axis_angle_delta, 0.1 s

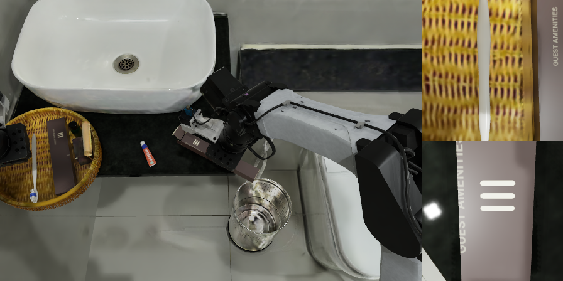R 331 -30 37, 11 22 -97, 87 -50 -2, 28. L 300 375 98, 27 7 -96, 26 -96 1, 31. Camera 0 -2 701, 49 -1 -87, 0 -100 1

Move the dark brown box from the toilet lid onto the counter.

right position: 0.1 0.1 -1.6; rotation: -0.93 0.23 -0.28 1.2; gripper: 2.5
left position: 1.3 1.0 0.8; rotation: 0.40 -0.92 0.01 3.2; gripper: 3.2
